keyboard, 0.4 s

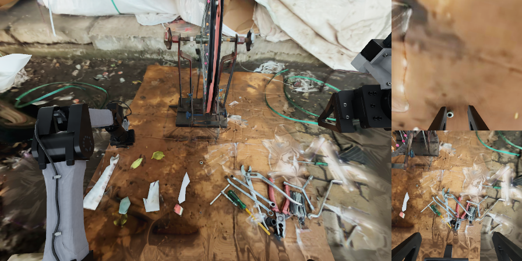R 300 250 221, 0 88 47, 100 -1 1, 92. L -327 694 450, -1 98 18, 98 -3 18, 28. Camera 711, 0 79 61, 100 0 0

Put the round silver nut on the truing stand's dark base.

L> f1 x1
